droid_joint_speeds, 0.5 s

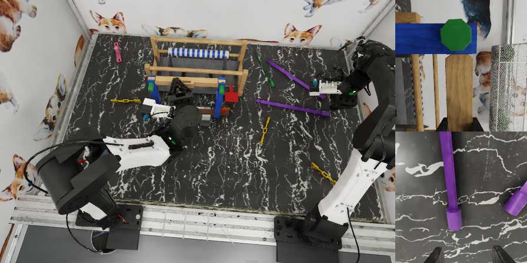R joints -11 129 112 -70 1 -96, 437 -420 70, 5 -2 -100, 99 -15 5, 43. L joints -49 95 41 51 -65 -94, 374 126 212, 95 31 -2, 2 0 100, 20. Camera -33 35 801, 40 3 -92, 8 -100 1

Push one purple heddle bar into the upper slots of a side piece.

[0.00, 0.00, -0.01, 0.01, -0.01, 0.00, 0.53, 0.00, 0.00, 0.00, 0.00, 0.00, 0.00, 1.00]
